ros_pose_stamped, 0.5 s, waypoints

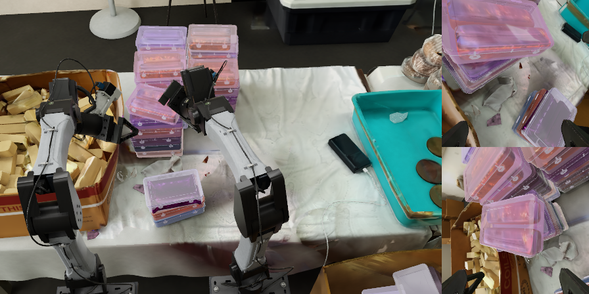R 404 -37 304, 70 37 -61, -23 -70 -68, 92. L 374 116 258, 40 -66 -64, -60 -71 36, 92. Camera -433 -86 1138, 63 -5 -77, -7 -100 1
right_pose: {position: {x: 0.4040, y: -0.0369, z: 0.3039}, orientation: {x: -0.865, y: 0.242, z: -0.320, w: 0.302}}
right_gripper: {position: 0.0922}
left_pose: {position: {x: 0.3736, y: 0.1164, z: 0.2575}, orientation: {x: 0.872, y: -0.241, z: 0.308, w: 0.293}}
left_gripper: {position: 0.0922}

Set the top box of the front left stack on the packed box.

right_pose: {position: {x: 0.4364, y: -0.0362, z: 0.3030}, orientation: {x: -0.848, y: 0.306, z: -0.338, w: 0.270}}
left_pose: {position: {x: 0.4030, y: 0.1252, z: 0.2693}, orientation: {x: 0.842, y: -0.305, z: 0.313, w: 0.315}}
left_gripper: {position: 0.0920}
